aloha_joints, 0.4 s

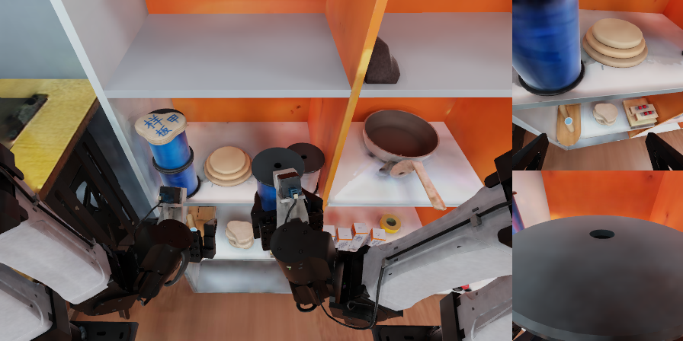R joints 74 92 22 51 60 14, 230 -43 417, 96 21 -16, 22 -97 4, 75. L joints -58 92 7 47 -39 -33, 235 135 313, 86 -18 -47, -16 -98 9, 94. Camera -93 -10 862, 65 2 -76, 1 -100 -1
[-1.013, 1.608, 0.123, 0.821, -0.686, -0.571, 0.99, 1.285, 1.606, 0.389, 0.884, 1.049, 0.245, 0.79]

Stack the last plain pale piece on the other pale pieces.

[-0.847, 0.999, 0.112, 0.172, -0.502, -0.423, 1.00, 1.295, 1.820, 0.524, 1.022, 0.996, 0.208, 0.36]
